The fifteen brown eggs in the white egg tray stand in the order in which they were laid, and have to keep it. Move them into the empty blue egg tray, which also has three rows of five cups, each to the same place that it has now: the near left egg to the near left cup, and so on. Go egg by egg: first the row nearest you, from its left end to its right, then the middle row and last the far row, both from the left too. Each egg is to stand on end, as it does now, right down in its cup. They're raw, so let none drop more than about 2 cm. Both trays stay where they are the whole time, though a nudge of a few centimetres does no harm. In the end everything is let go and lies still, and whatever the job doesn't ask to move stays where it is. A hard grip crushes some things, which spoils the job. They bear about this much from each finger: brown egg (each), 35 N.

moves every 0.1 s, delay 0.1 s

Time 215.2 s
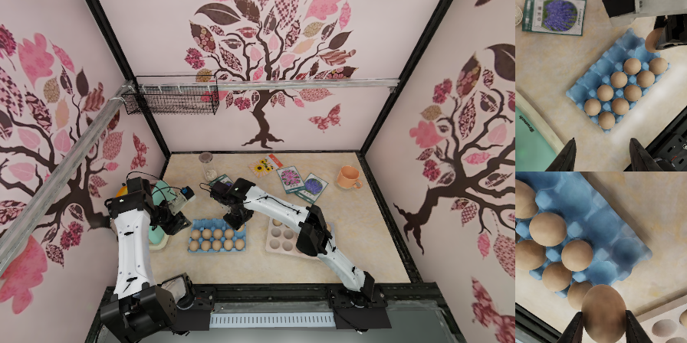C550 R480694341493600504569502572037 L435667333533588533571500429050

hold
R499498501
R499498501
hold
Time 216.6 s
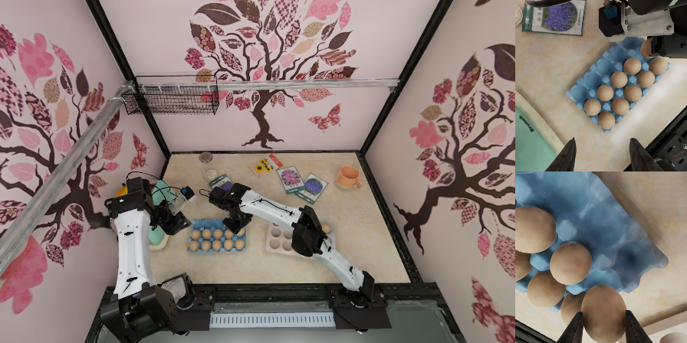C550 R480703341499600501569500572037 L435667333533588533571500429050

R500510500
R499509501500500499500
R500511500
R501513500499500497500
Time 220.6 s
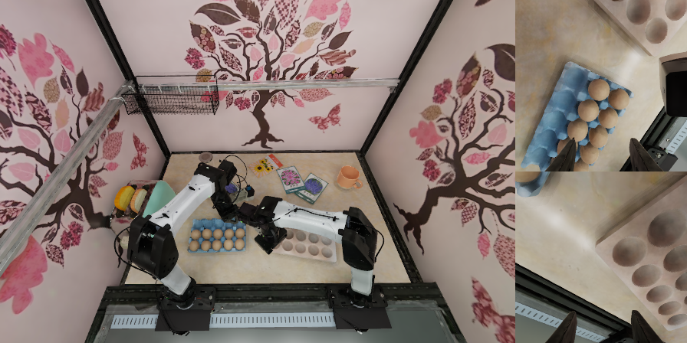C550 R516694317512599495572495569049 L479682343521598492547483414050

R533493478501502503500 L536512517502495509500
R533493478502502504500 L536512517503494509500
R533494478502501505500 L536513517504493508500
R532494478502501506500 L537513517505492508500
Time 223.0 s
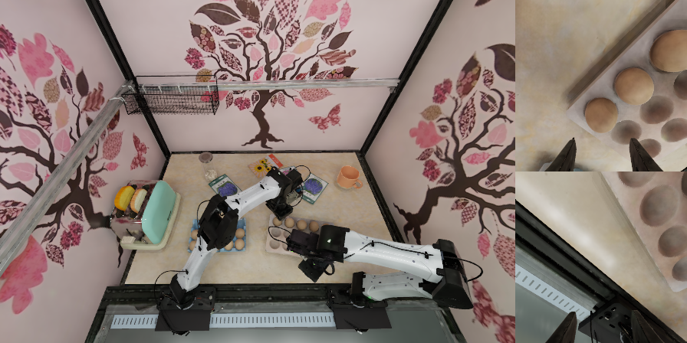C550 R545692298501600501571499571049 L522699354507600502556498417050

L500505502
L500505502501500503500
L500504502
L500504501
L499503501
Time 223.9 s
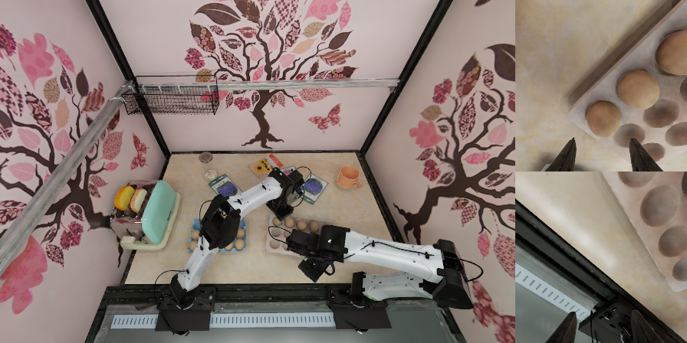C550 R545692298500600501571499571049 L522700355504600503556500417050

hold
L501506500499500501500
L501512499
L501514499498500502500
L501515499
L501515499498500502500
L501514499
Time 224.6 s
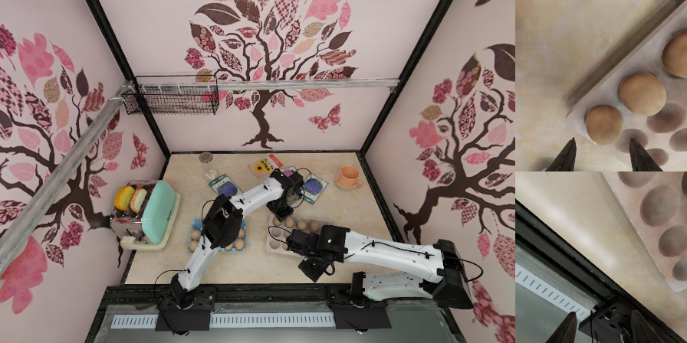C550 R545692298500600501571499571049 L522704355502600501557500418050

L502512499499501502500
L502511500499501501500
L502510500
L502508500
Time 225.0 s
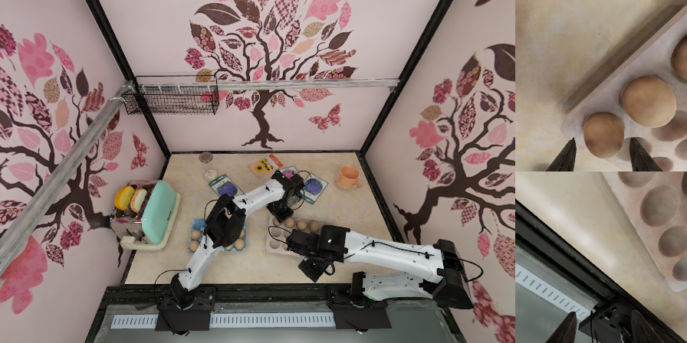C550 R545692298500600501571499571049 L522707354500600499557499418050

L502505500500500500500
L502504500
L502504500
L502503500
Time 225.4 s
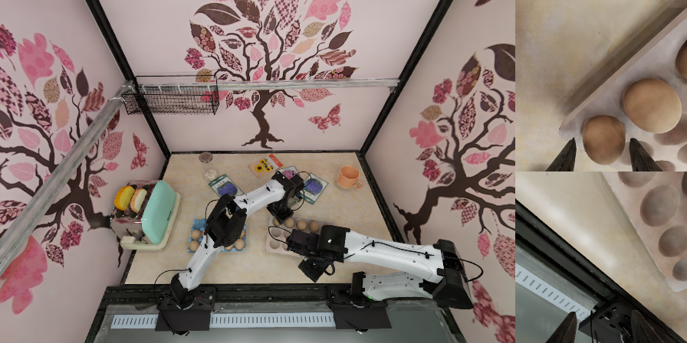C550 R545692298500600501571499571049 L522708354499600499557499418050

L502503500
L502502500
hold
hold
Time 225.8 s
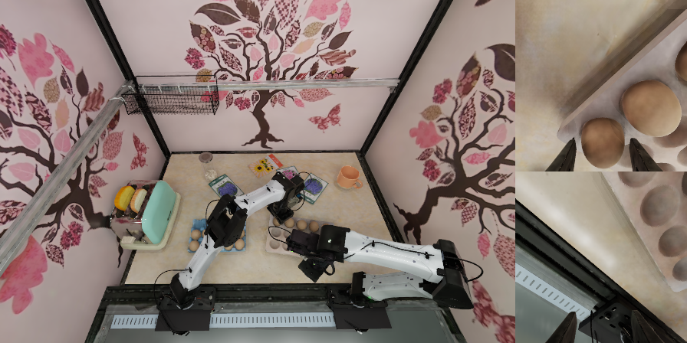C550 R545692298500600501571499571049 L522709354500600499557499418050

hold
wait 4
L499501499499500501495
L498502499499500501495
L498501499499500501492
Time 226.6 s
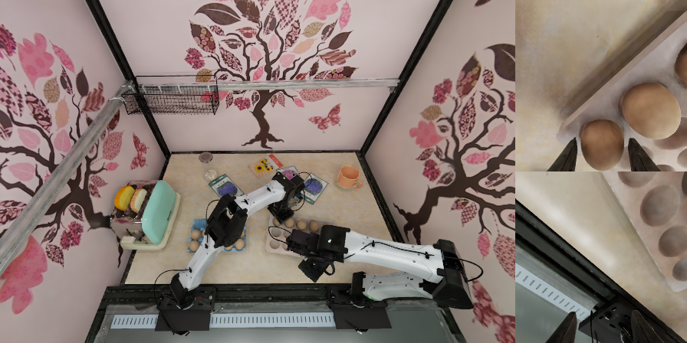C550 R545692298500600501571499571049 L522709354500600499557499418046

L499499499499500500492
L499498499500500500492
L499498500500500500495
L499498500
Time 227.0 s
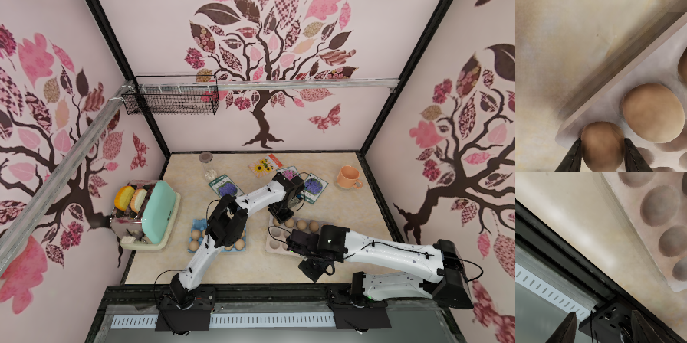C550 R545692298500600501571499571049 L522710354499600499557499418038

L499498499
L499492500501500499506
L499486500502500498500
L499473500504500495500
L499460500506500493500
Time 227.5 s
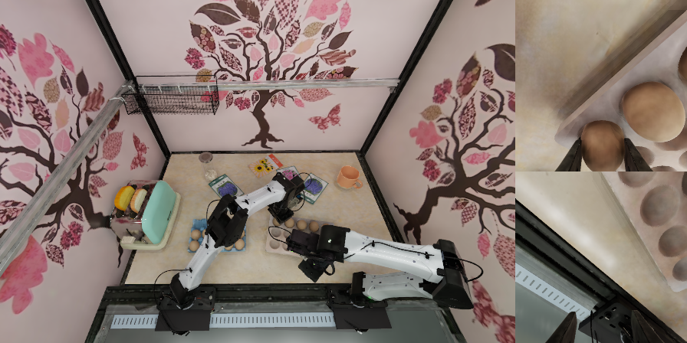C550 R545692298500600501571499571049 L522709354499600498557499418038

L499447500508500491500
L499438502510500489500
L488443500508499490500
L477453499506499493500
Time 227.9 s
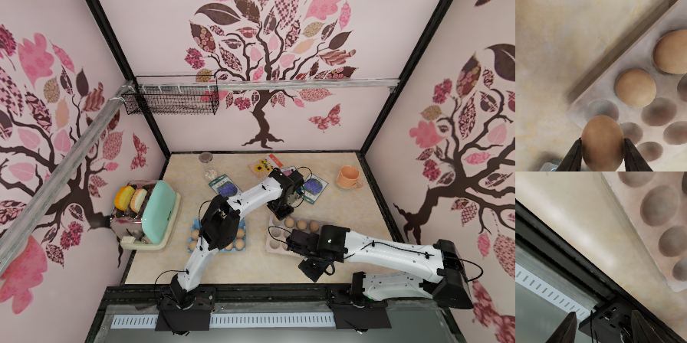C550 R545692298500600501571499571049 L522698354506600504557500418038

L466469497504501496500
L459479501504503498500
L456486503504504498500
L459488504505506497500
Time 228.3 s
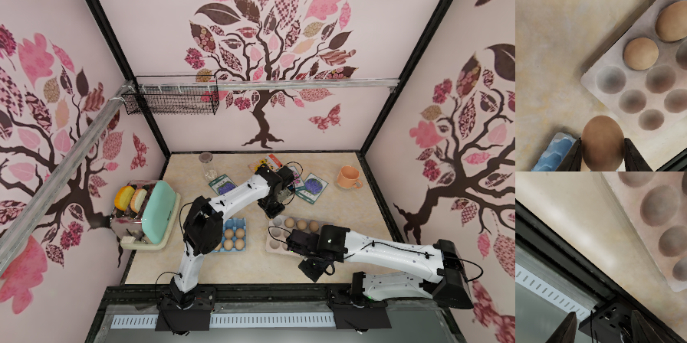C550 R545692298500600501571499571049 L510691352506600505557501418038

L461488505506506497500
L462489505507507496500
L462490505507506496500
L461491505507506496500
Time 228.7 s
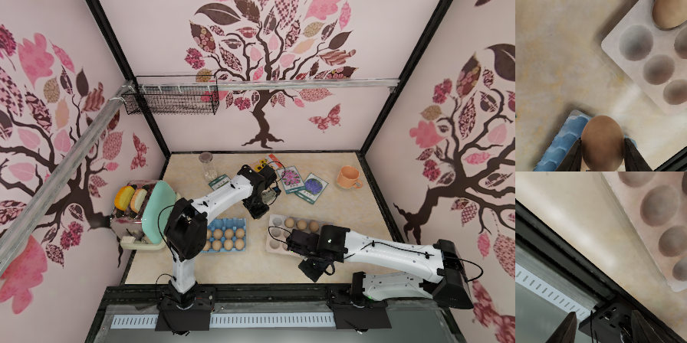C550 R545692298500600501571499571049 L496690351505600505555502417038

L462491506508506496500
L462491506508505497500
L461492505509505497500
L461492505509504497500
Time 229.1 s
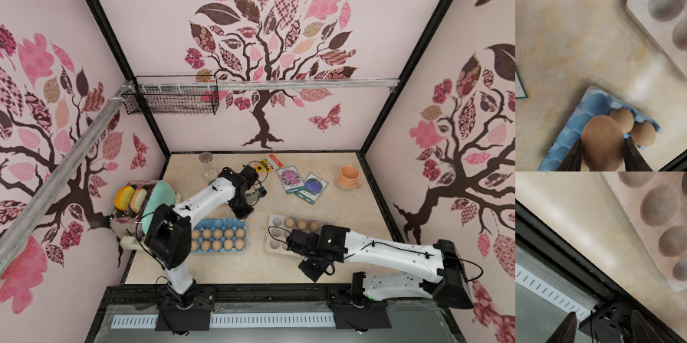C550 R545692298500600501571499571049 L482690351505600507554503416038

L460493504510503497500
L461493505510503498500
L461494505511503498500
L460495506511502499500
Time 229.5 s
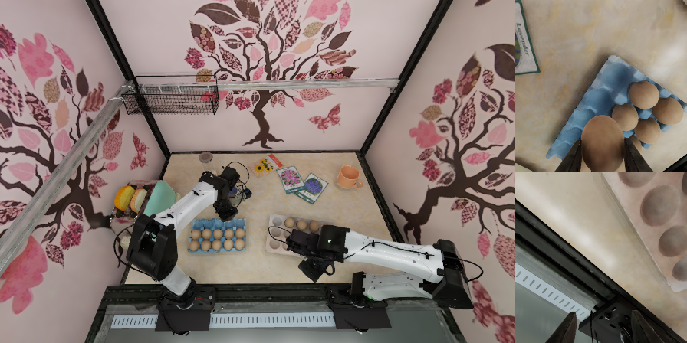C550 R545692298500600501571499571049 L468691350505599511555506417038

L460495505511501500500
L460495505512501500500
L460495506511500501500
L460496506510498501500
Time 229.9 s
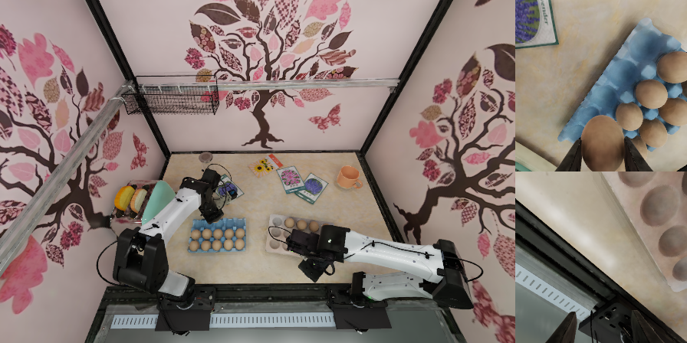C550 R545692298500600501571499571049 L454691349504599517558511419038

L473495507508499501500
L476496506507497500500
L478496505506496500500
L476497505506493500500
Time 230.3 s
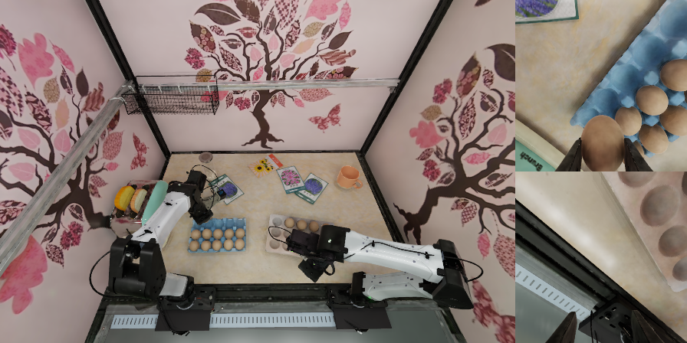C550 R545692298500600501571499571049 L444691349502598520562514423038

L483496505506495500500
L487499505504497500500
L489501505503498500500
L489502505502498500500
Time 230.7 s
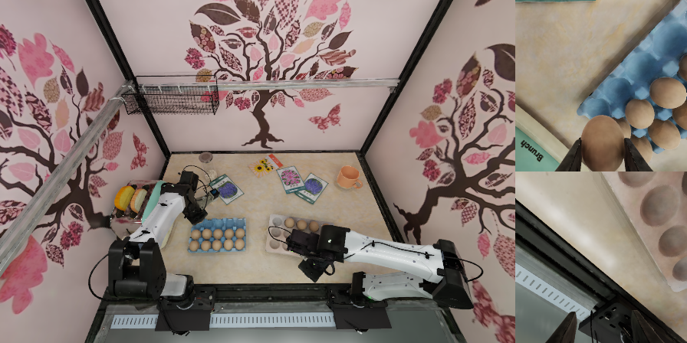C550 R545692298500600501571499571049 L438692349500598520568514428038

L491504504502498499500
L492506504501498499500
L492507504501498500500
L492507505500498500500
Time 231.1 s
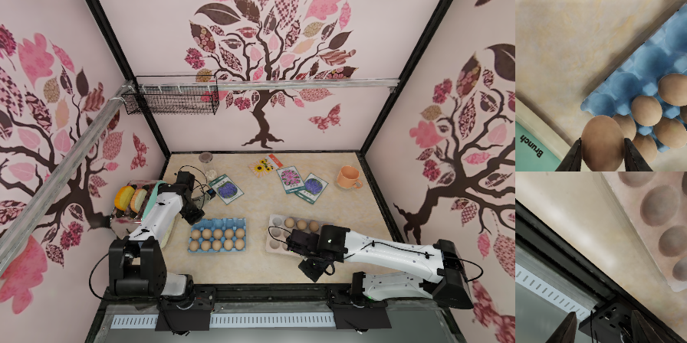C550 R545692298500600501571499571049 L435693349499598518570514430038

L493506504
L494503504
L497500505
L498500505503501500500
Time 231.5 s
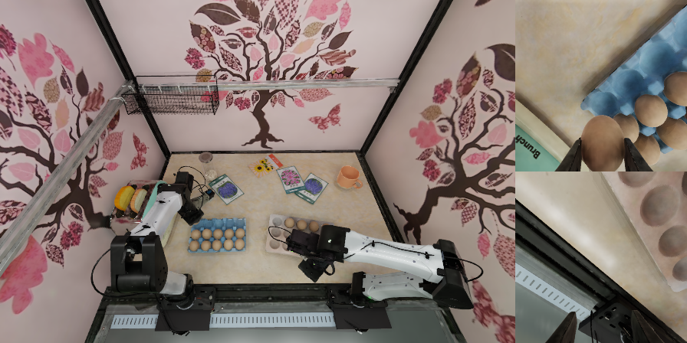C550 R545692298500600501571499571049 L434695349499599516572512431038

L498500505503501500500
L498500505503501500500
L498500504
L499500502
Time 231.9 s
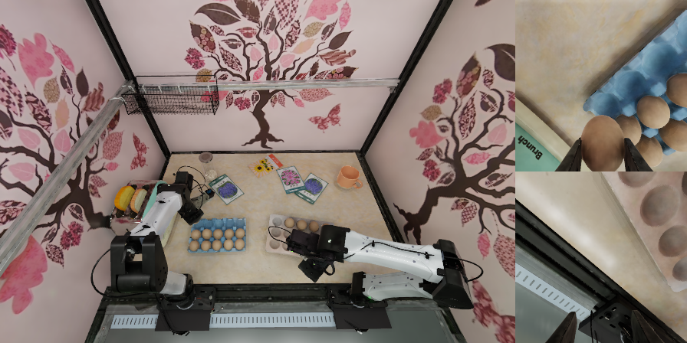C550 R545692298500600501571499571049 L433695350499598518571513431038

hold
hold
hold
hold
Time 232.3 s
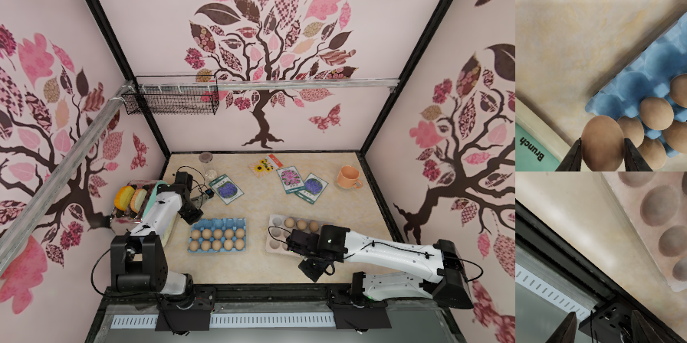C550 R545692298500600501571499571049 L433695351499598518571514431038

L500507500497500499500
L500516500493499499500
L500523500490499499500
L501525501488500499500
L501520502491500499500
L501513504494500499500
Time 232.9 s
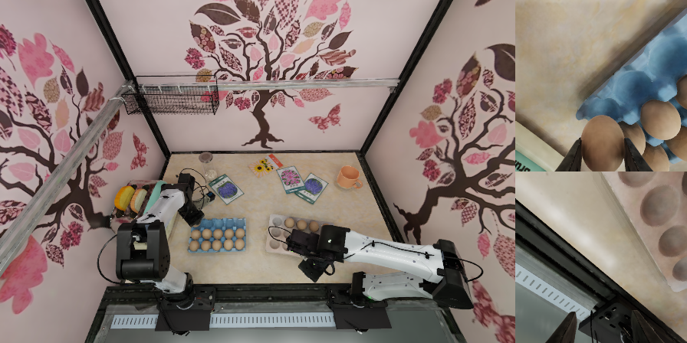C550 R545692298500600501571499571049 L433702350499600508571506430038

L501508506496500499500
L501506506497500499500
L501506506497500499500
L501506505496500499500
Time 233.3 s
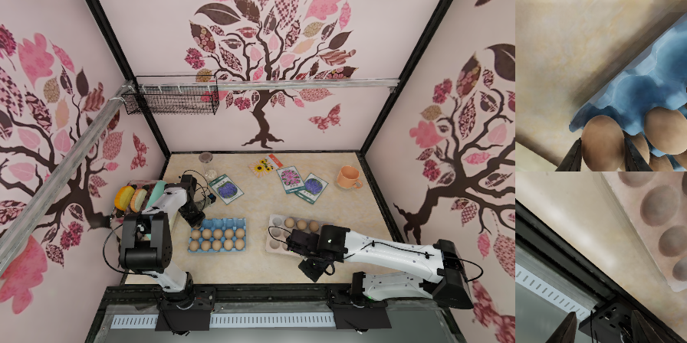C550 R545692298500600501571499571049 L433706350499600503571503430038

L501506504496500499500
L501505504496500499500
L501503502497500499500
L500501502
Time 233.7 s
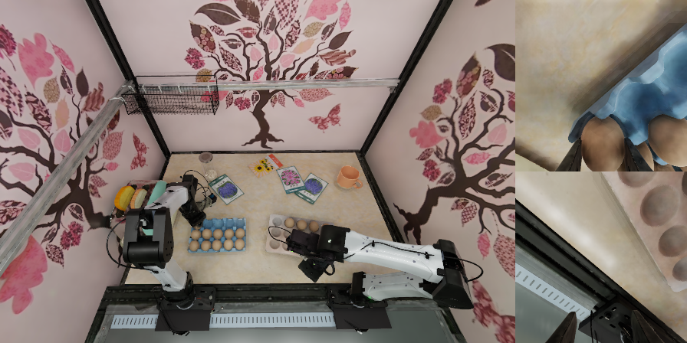C550 R545692298500600501571499571049 L433709351500600500571500430038

hold
hold
hold
hold
hold
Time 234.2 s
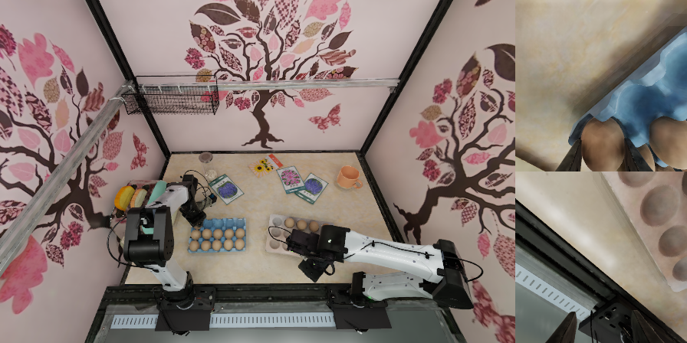C550 R545692298500600501571499571049 L433709351500600500571500430038

hold
hold
hold
hold
